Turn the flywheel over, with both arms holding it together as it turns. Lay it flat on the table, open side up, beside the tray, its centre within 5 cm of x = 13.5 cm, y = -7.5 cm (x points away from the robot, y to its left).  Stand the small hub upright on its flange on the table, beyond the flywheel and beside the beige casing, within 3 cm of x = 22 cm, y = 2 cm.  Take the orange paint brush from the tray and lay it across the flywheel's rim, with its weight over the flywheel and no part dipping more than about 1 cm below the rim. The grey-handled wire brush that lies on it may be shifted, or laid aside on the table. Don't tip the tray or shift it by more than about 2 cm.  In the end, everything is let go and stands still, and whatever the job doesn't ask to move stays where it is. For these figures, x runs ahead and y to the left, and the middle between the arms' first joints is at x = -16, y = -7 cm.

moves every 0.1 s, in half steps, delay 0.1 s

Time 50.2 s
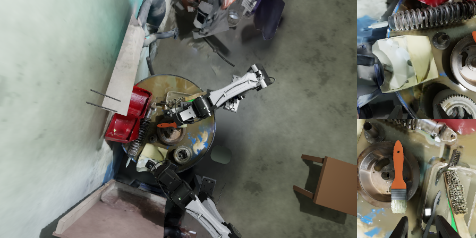C587 R501750269461592499493498600032 L474746208458588524554503584036

hold
hold
hold
hold
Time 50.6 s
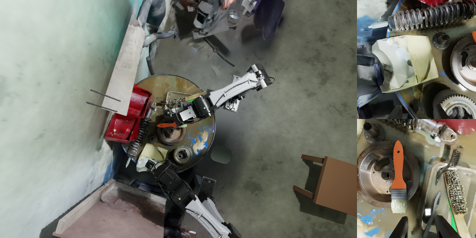C587 R501750269461592499493498600032 L474746208458588524554503584036

done
